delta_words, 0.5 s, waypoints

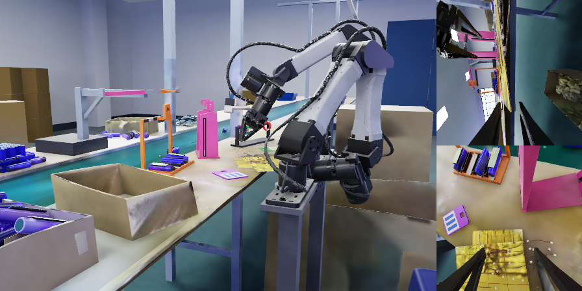R 82 185 1178, -51 84 -20, -5 20 98, 74. L 196 259 1010, -81 21 54, 20 98 -9, 29. Camera 258, 0 18 98, 100 0 0

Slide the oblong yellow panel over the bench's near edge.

R right 0 tipaway 0 close 1 L left 3 up 5 near 2 tipnear 1 tipleft 2
